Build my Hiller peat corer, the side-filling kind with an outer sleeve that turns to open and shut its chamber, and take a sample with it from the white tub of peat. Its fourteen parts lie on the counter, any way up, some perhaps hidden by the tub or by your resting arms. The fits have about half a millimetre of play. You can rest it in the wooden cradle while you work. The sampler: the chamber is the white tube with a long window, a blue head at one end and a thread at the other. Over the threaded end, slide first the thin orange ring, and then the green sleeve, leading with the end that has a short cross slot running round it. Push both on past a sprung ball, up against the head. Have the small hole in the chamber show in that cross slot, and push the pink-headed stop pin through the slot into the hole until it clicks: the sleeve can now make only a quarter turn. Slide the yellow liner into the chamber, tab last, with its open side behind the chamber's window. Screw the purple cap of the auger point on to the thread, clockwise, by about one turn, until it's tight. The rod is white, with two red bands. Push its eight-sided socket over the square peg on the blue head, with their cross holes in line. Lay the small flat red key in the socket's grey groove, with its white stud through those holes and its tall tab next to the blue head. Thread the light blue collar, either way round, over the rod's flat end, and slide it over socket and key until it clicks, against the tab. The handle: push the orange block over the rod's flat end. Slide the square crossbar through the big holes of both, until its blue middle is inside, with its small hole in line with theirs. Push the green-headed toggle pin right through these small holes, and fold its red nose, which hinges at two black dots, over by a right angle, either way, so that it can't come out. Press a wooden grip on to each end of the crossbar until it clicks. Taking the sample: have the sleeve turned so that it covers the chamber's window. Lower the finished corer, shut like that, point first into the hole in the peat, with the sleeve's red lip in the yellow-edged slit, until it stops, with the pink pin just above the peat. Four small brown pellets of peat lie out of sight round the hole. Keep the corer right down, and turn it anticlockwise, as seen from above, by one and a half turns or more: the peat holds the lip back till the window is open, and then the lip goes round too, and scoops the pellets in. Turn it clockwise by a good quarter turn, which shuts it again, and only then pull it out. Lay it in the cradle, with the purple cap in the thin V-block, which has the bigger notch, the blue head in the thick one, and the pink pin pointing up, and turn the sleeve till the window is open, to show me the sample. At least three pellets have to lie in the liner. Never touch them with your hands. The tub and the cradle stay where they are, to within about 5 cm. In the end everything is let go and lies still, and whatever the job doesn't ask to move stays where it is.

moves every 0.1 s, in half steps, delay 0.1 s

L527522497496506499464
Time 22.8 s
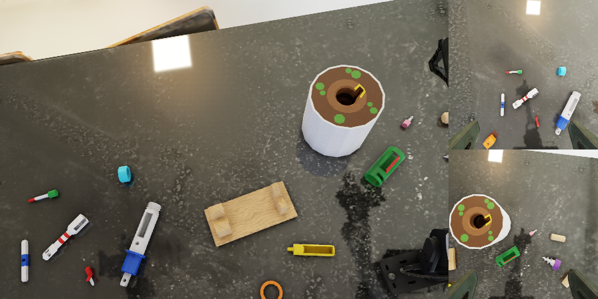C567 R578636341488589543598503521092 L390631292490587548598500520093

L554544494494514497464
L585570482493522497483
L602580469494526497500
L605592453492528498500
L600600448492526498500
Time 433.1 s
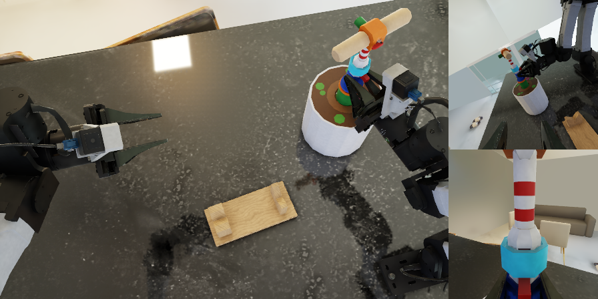C567 R542654354446489584584501554030 L465626313597510521514545412036

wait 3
R500500502
R498502502500500498500
R498506502
R497510504499500496500
R498516502
R498518502
R498520502
R498524502
R497526504
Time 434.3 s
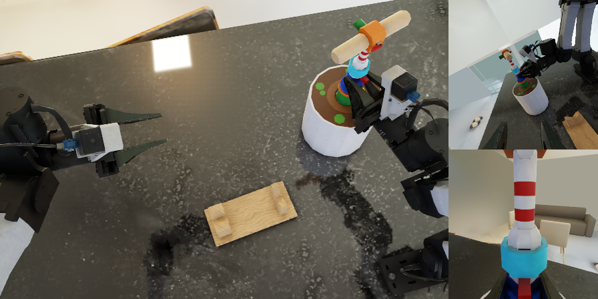C567 R542656354446489584584501554030 L465626313597510521514545412036

R497528504
R497528504
R498520502
R498514502
R500512502
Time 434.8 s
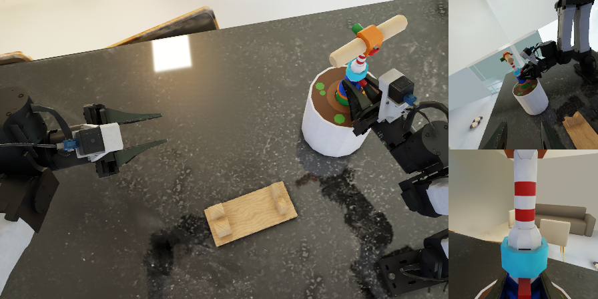C567 R542659354446490584584500554030 L465626313597510521514545412036

R498512502
R498512502
R500512502
R500504502
hold
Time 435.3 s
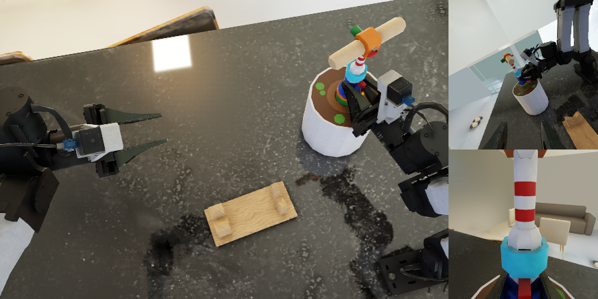C567 R542660354446491584584500554030 L465626313597510521514545412036

hold
R500502500500500500523
R500502500500500500523
R500500500499500504512
hold
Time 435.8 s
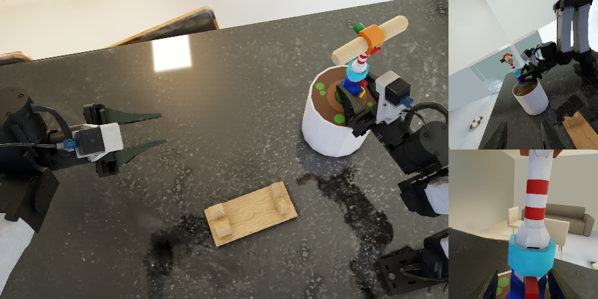C567 R541660354446491584584497554052 L465626313597510521514545412036

hold
hold
R509496487495500503500
R517494475492500500500
R524482460494500499500
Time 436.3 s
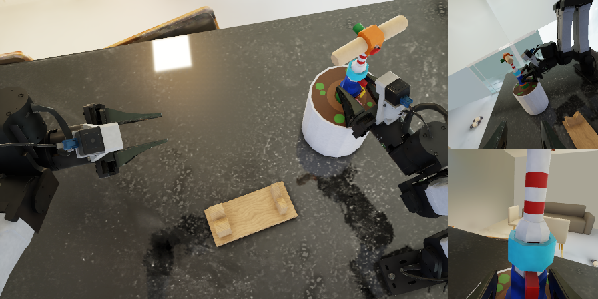C567 R542662353446495584584499554052 L465626313597510521514545412036

R527468454500500500500
R522454461500500500500
R518442471498500500500
R514416478500500500500
R513384484504500501500
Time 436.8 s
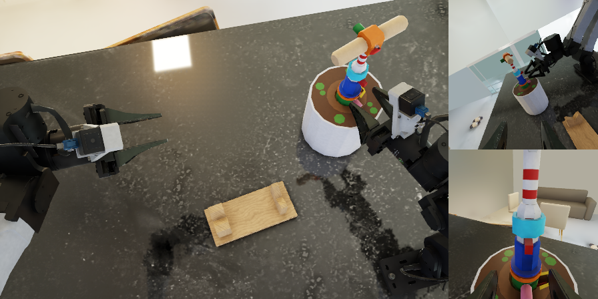C567 R547662345447507584585502553052 L465626313597510521514545412036

R515364485505500497500
R520366483499498494500
R523366488497498483460
R522368490498496471460
R520378502508490447475
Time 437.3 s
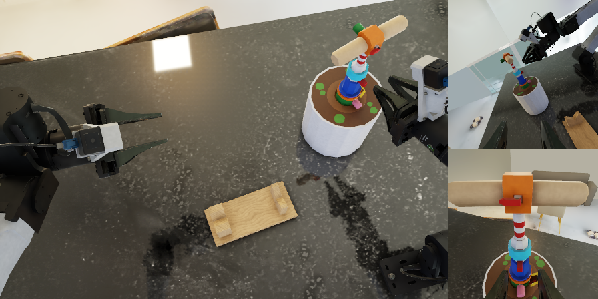C567 R552645341449523583586503551022 L465626313597510521514545412036

R519396518517484424493
R519422526520476406500
R521430529524468399500
R525434527526460397500
R527440528524454397500
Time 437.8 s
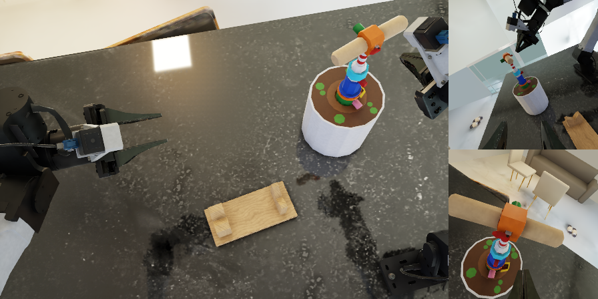C567 R557635345457550575571467562002 L465626313597510521514545412036

R528444526524446399500
R530452526521442400500
R530462524516436405500
R528468522514430409500
R520480520505430420500
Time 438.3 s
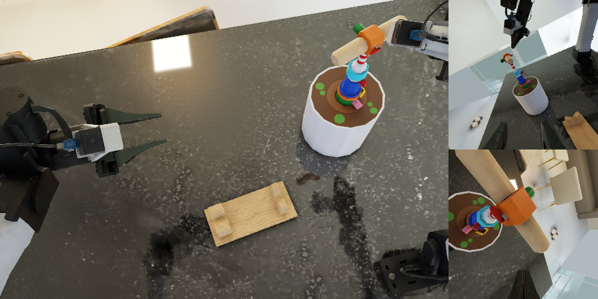C567 R564631349469573561516441579002 L465626313597510521514545412036

R515490517500432427500
R495508515490450445500
R475522511482466458500
R476514506489482473500
R491498506499492484500
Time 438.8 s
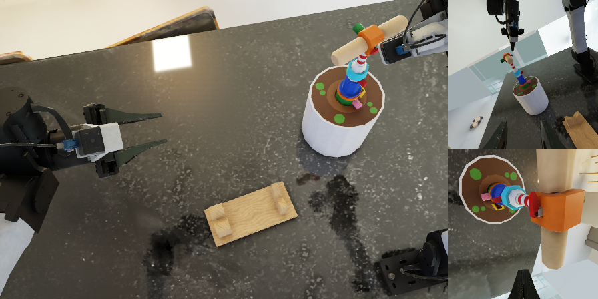C567 R565635351480589541469455584002 L465626313597510521514545412036

R504484501506496491500
R500480498507496495500
R498484498505496497500
R496484497505496497500
R496488497
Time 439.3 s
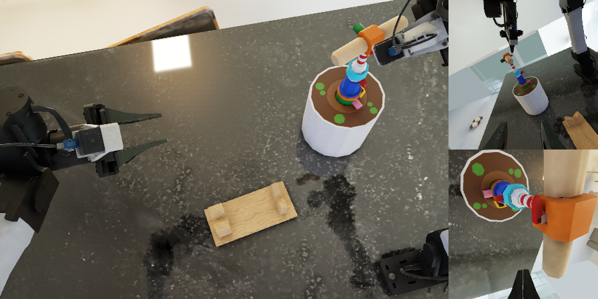C567 R565635351484590540465457583002 L465626313597510521514545412036

R498494498
hold
hold
hold
hold
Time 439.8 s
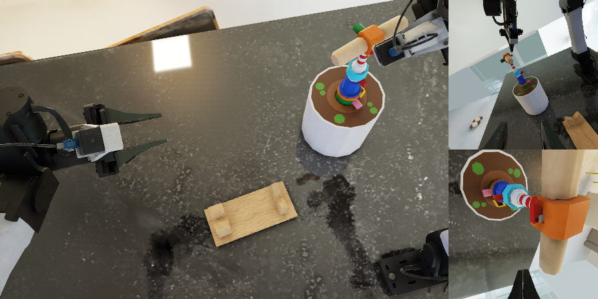C567 R565634351485590541464456582002 L465626313597510521514545412036

hold
R489508506494500499500
R480518510487500495500
R471520535489502496500
R471518555494506499500
R470510561500508502500
R466504559503508505500
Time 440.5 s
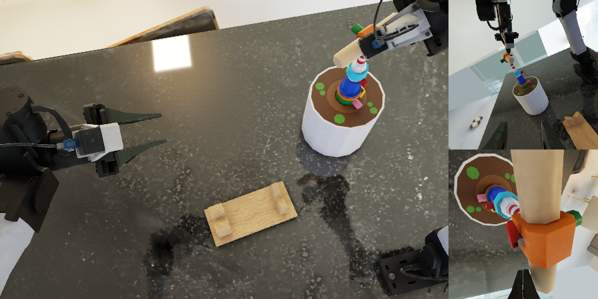C567 R560636356486592537461461583002 L465626313597510521514545412036

R456502550503506505500
R449502543503506505500
R443504532501506504500
R440506523501508504500
R443506511499508504500
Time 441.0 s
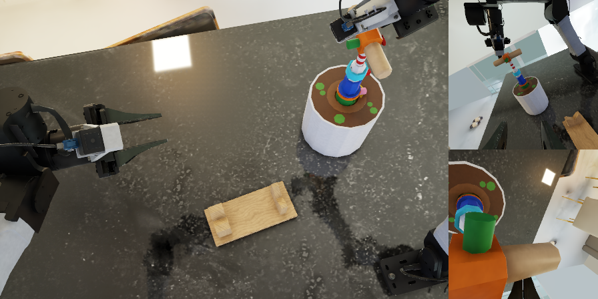C567 R550635364485591539460458582002 L465626313597510521514545412036

R442508503499508504500
R445508489497508504500
R444510475495508503500
R441514456493506505500
R444516440491506506500
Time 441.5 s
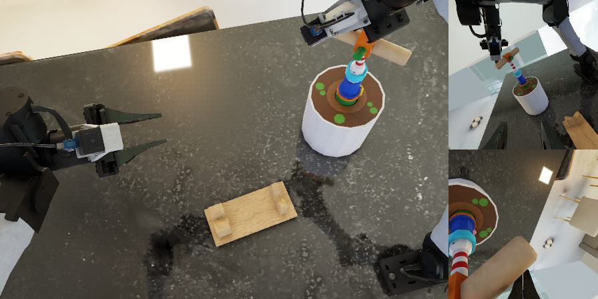C567 R540634363487590542461456581002 L465626313597510521514545412036

R466516424489506506500
R486514414487506504500
R503512421487506504500
R514510429489506502500
R529512434490506500500
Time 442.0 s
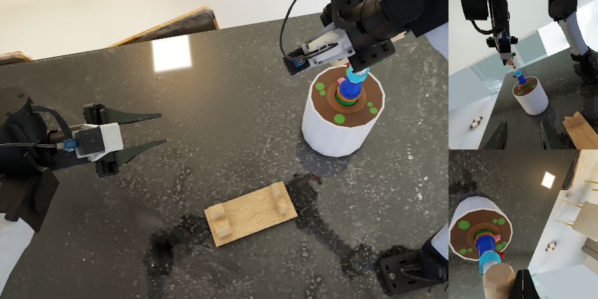C567 R535635349485591540461458582002 L465626313597510521514545412036

R539512436490506500500
R555512448490506500500
R568514456490506498500
R578514475490504498500
R589516491491504496500
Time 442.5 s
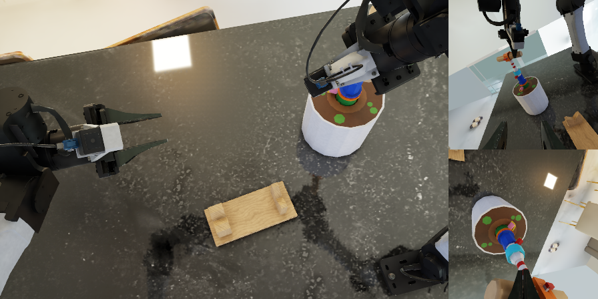C567 R542634340484591538462459583002 L465626313597510521514545412036

R584516508493502497500
R578518519493500495500
R566518535495498495500
R558516548497498495500
R545516564
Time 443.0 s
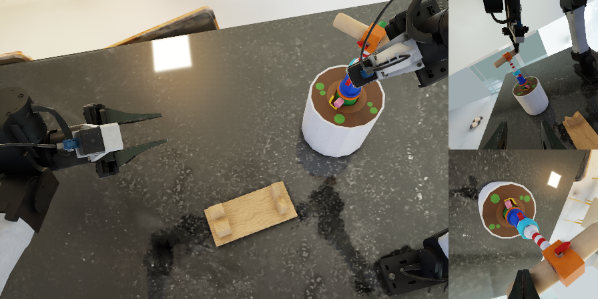C567 R556635342484592536464461585002 L465626313597510521514545412036

R530512575501500496500
R514510576
R502508574504500499500
R487506569
R475504566506502503500
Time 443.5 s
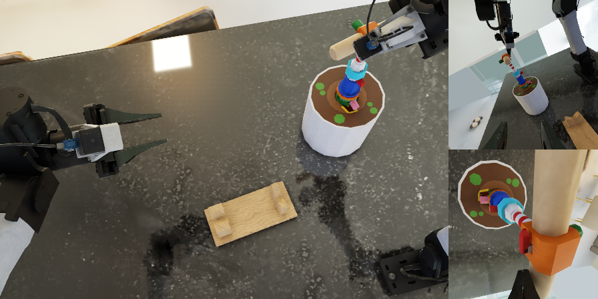C567 R559636355486592536462462584002 L465626313597510521514545412036

R463504562506504503500
R453506552505504505500
R440504537505504507500
R436506524503504507500
R448506516500504508500
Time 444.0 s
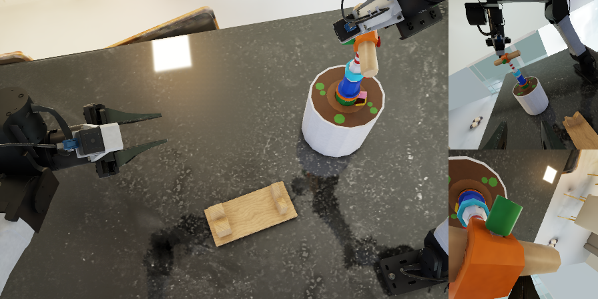C567 R552635364487591540461459582002 L465626313597510521514545412036

R453508509498504508500
R456508506497504507500
R455510503497504507500
R455512499494502509500
R462514497494502509500
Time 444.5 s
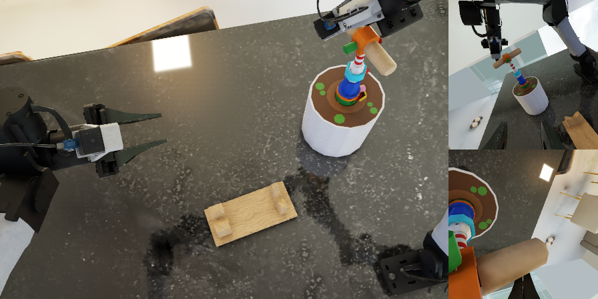C567 R546634365488590543462456582002 L465626313597510521514545412036

R464516497492500509500
R462516495492500509500
R459516492492500509500
R461516492492500509500
R468516496493500507500
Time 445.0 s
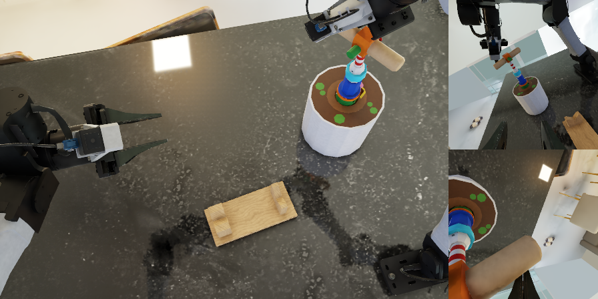C567 R543634364487589543463456582002 L465626313597510521514545412036

R476516499493500507500
R478516500493500507500
R478518498493500507500
R478518500493500507500
R480518498493498507500
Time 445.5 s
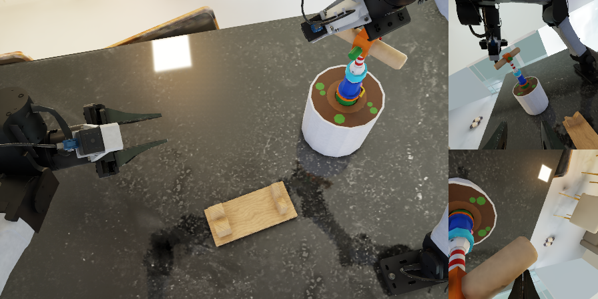C567 R542634364487589543464455582002 L465626313597510521514545412036

R484518497491498504500
R489516496491498502500
R494514497494498501500
R500508498
R505504497
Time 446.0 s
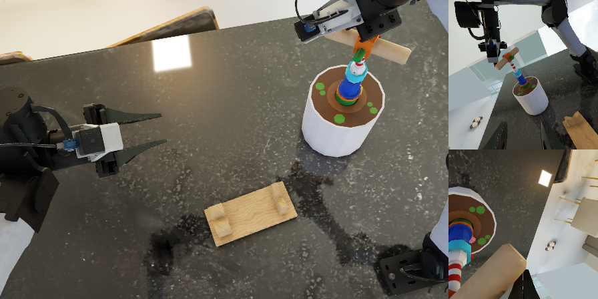C567 R539636364484590541465456583002 L465626313597510521514545412036

R505504497
R506504499
R506504499
R506502499
R506502499
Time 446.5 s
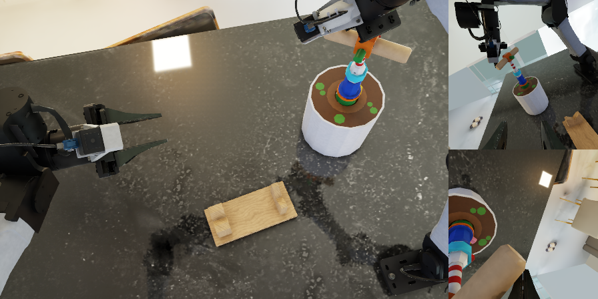C567 R539636364483590540464457583002 L465626313597510521514545412036

R506500501
R506498501
R506498501
R504496503
R494498491
R483498480
R475498459
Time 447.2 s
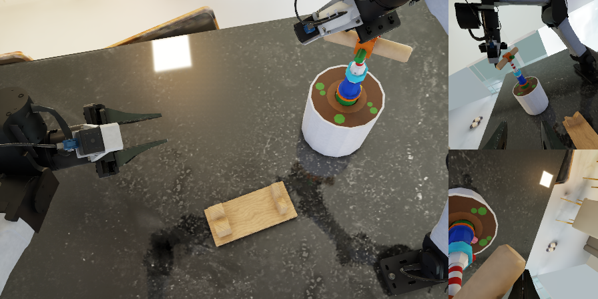C567 R539637363484591539464458583002 L465626313597510521514545412036

R471492441500502500500
R481486429500504500500
R494480426502506502500
R510478429502508502500
R515474432501508504500
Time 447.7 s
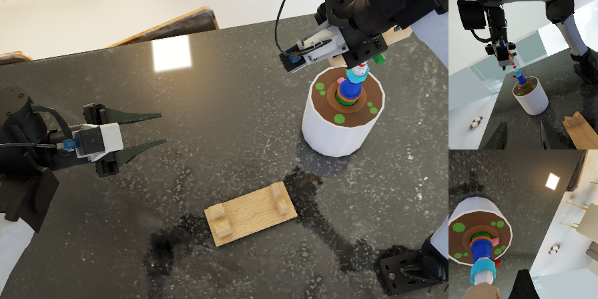C567 R534640352486592536460462583002 L465626313597510521514545412036

R528476440501510504500
R540478443502510502500
R554478451502508502500
R565478458502508502500
R572478475504506503500
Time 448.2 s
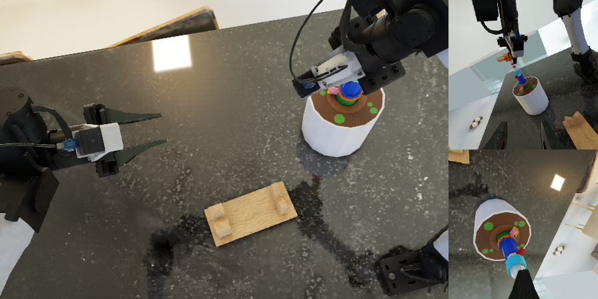C567 R538639340487594533460465585002 L465626313597510521514545412036

R583480490506506501500
R582480508508504502500
R580480520508502500500
R571480532510500500500
R563478541513498498500
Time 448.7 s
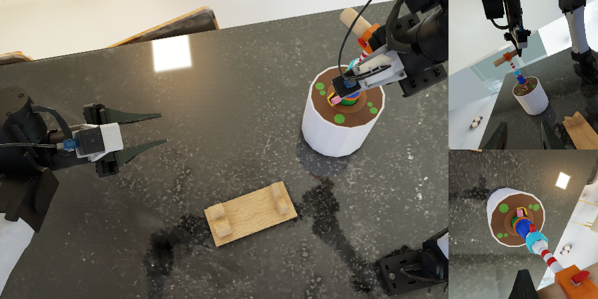C567 R552639339486595529463468587002 L465626313597510521514545412036

R554478555515500499500
R544478568515500499500
R527478581516500499500
R516476587518500500500
R500474582518500501500
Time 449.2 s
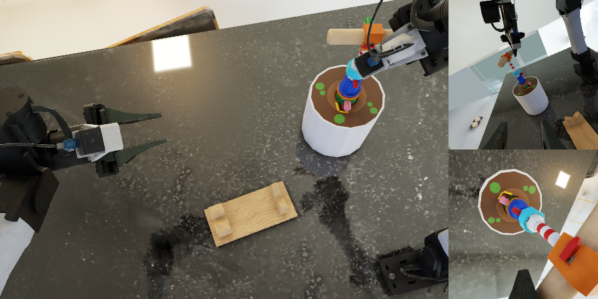C567 R559640348486595529462468587002 L465626313597510521514545412036

R491472578518502501500
R478470571520502504500
R467468567520504504500
R456468559520504504500
R445470550519506506500
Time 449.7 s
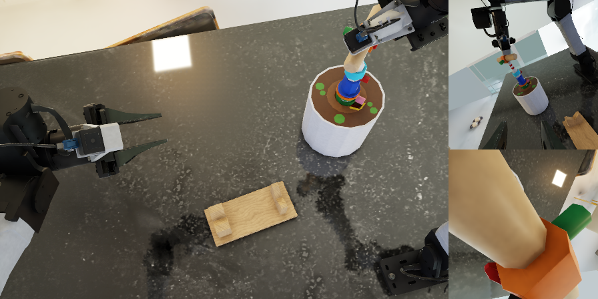C567 R557640360487594532461466585002 L465626313597510521514545412036

R440472535517506507500
R438472527515506509500
R442476517512502511500
R434480505508500514500
R429482498505498517500
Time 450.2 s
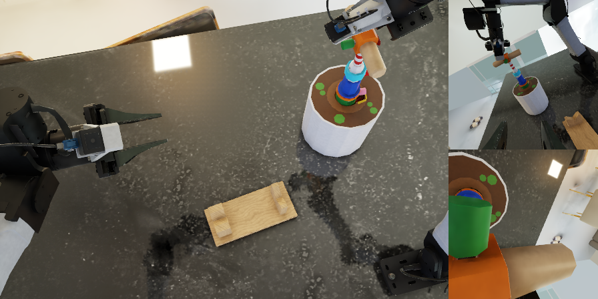C567 R553638365493592538462462584002 L465626313597510521514545412036

R423482495504496519500
R426488492502496519500
R434492491501496516500
R437492490499496516500
R447490490499496514500
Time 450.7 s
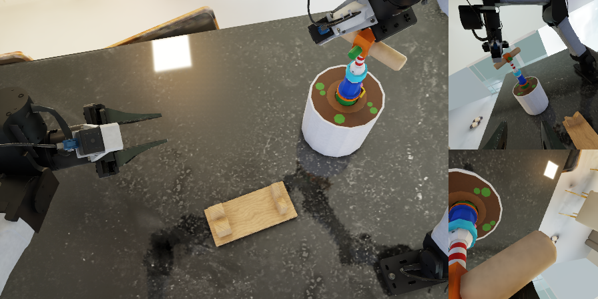C567 R546637364491591540462459583002 L465626313597510521514545412036

R455490491499498514500
R461490492500498512500
R467490493500498512500
R472490497500500510500
R474490497502498511500
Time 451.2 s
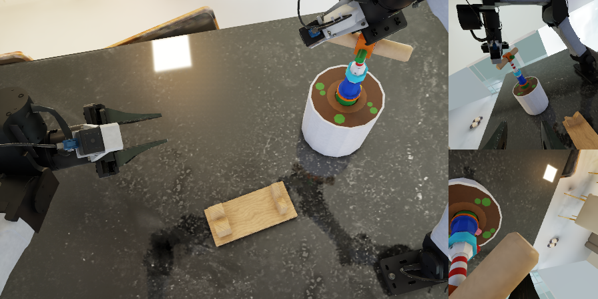C567 R542638363489591540463459583002 L465626313597510521514545412036

R474488497502498511500
R474490497500498510500
R478490498500498508500
R488490500501500506500
R498492500
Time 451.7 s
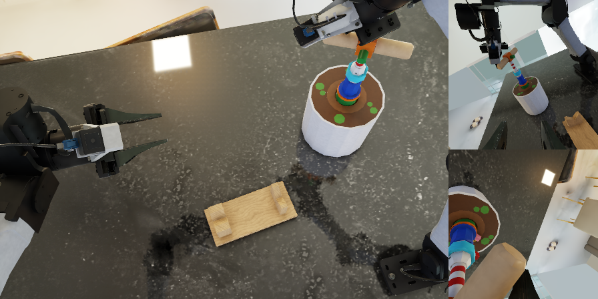C567 R539637363485591539463458583002 L465626313597510521514545412036

R502494500
R504494503
R504496503
R506496503
R507498503
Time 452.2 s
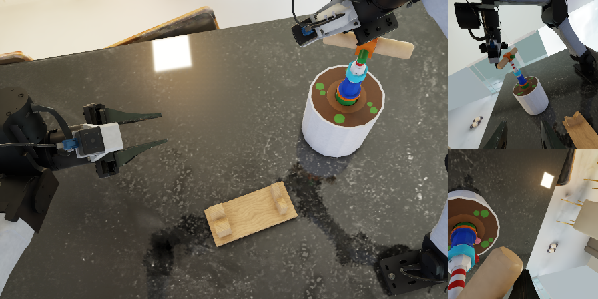C567 R538637363483591539464458583002 L465626313597510521514545412036

R507498503
R507498503
R507498503
R506498503
R507498503
R506498503
R506498501
R504498501
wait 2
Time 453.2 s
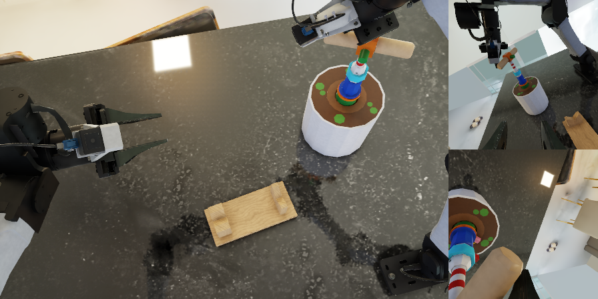C567 R538637363484591539464458583002 L465626313597510521514545412036

R504490513507500503500
R505482527515500507500
R502460521532500514500
R506444503541500518500
R500444447532500514500
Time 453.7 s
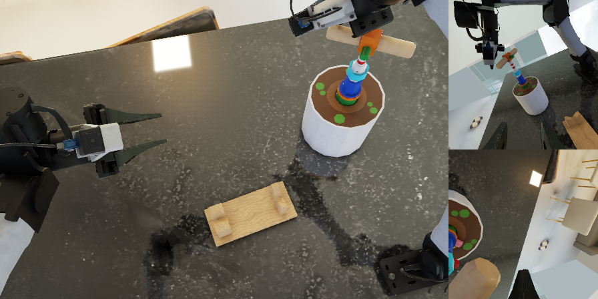C567 R536633369478582552468443576002 L465626313597510521514545412036

R489452408521500508500
R477480398506500503500
R473502409496504499500
R487534440478508490500
R497554461465508483500
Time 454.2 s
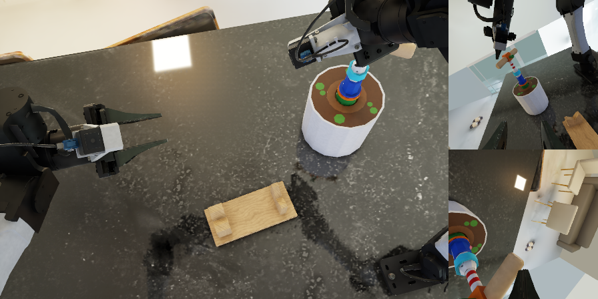C567 R532629350476581554465441573002 L465626313597510521514545412036

R501550494464508485500
R495544513470506488500
R501524539482504497500
R509508559495502503500
R520498565
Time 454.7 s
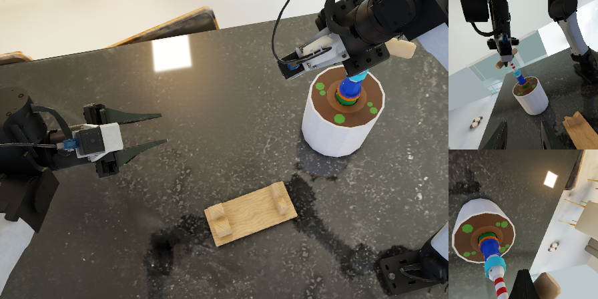C567 R533637351487591539463459583002 L465626313597510521514545412036

R521498559
R523500551502496502500
R526504544
R534504537
R540504534
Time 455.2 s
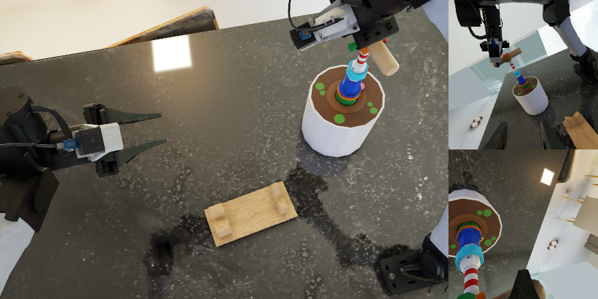C567 R539636361486590540465457584002 L465626313597510521514545412036

R550504526
R555506521
R560506504498494500500
R566506486496494499500
R562502465496494499500
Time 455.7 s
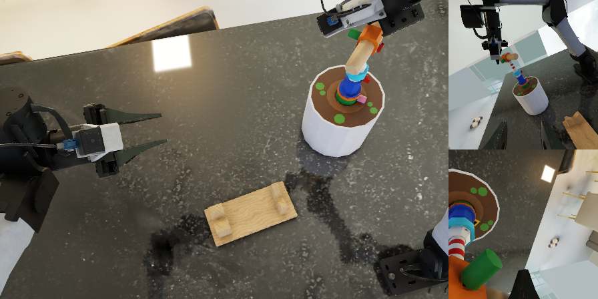C567 R551637366487591539465459584002 L465626313597510521514545412036

R559494450498494500500
R548498452496496497500
R536502460
R521506474
R516508481
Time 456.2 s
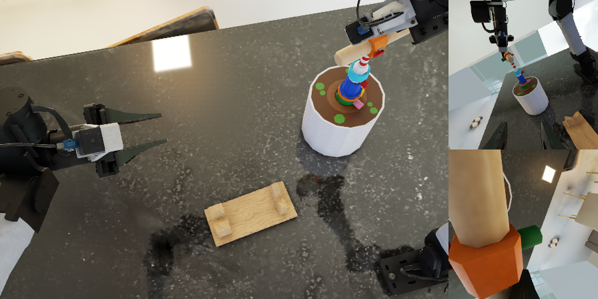C567 R557635361485591540464458583002 L465626313597510521514545412036

R516508483
R516508483
R516508483
R516508483
R513508484
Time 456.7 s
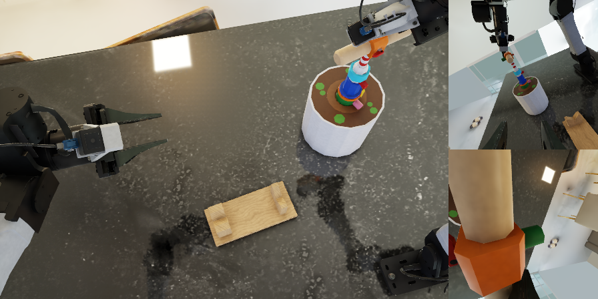C567 R558635360485590540464457583002 L465626313597510521514545412036

R513510486
R513508486
R498506510498498500500
R483504533502498500500
R482488539513500507500
R482476539524500511500
R485444524542504526500
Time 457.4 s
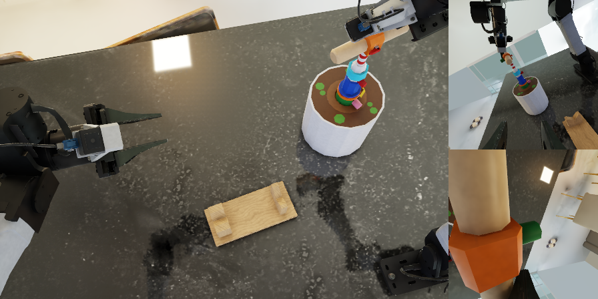C567 R557634364484589543464454581002 L465626313597510521514545412036

R489422502552510537500
R496412467544528557500
R502422445527542572500
R504456438506550585500
R503480442492554592500
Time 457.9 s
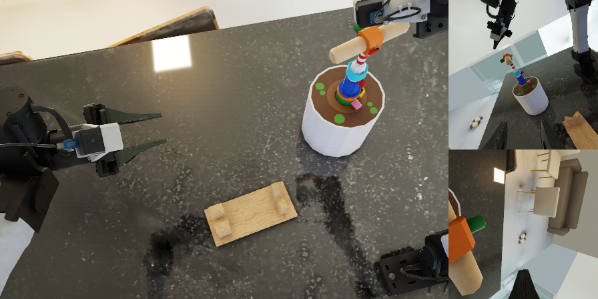C567 R555620364470562573492423563002 L465626313597510521514545412036

R502506439483552599540
R498516436482550602540
R499532433482546604532
R497542432479542606515
R498560438477538608507
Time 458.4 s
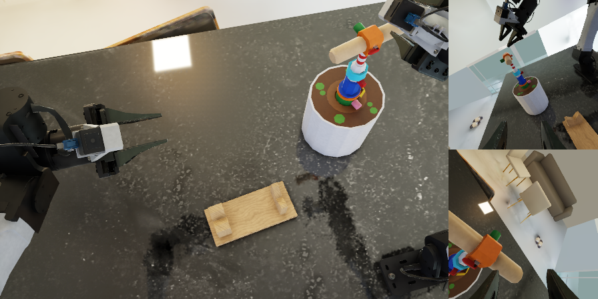C567 R555621351463544582553438557052 L465626313597510521514545412036

R498572447477534608500
R495588460478528602500
R493596472482522594500
R487606491489514575500
R483612503497510558500
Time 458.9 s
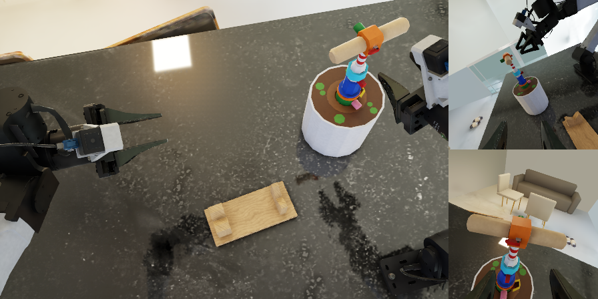C567 R552635341456522587587485548055 L465626313597510521514545412036

R480608510502506541500
R481610515505504527500
R486592520503504517500
R487588524496502509500
R490568518497502506500
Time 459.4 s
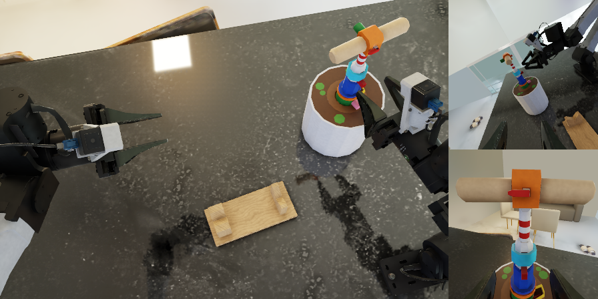C567 R547651344455502589589502545055 L465626313597510521514545412036

R491556513
R495540503
R496520499
R499508496
R498504498
